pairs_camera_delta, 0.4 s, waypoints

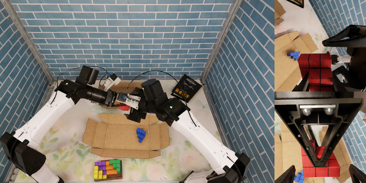R -35 58 712, -65 3 76, 25 -94 24, 90. L -68 54 715, 85 32 41, 46 -11 -88, 35. Camera 895, 0 -64 -77

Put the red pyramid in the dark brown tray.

R: position x=+0 y=+1 z=+1 grip=-14 | L: position x=-1 y=+0 z=-3 rotation rx=+0.2 ry=+0.1 rz=-0.1 grip=-5
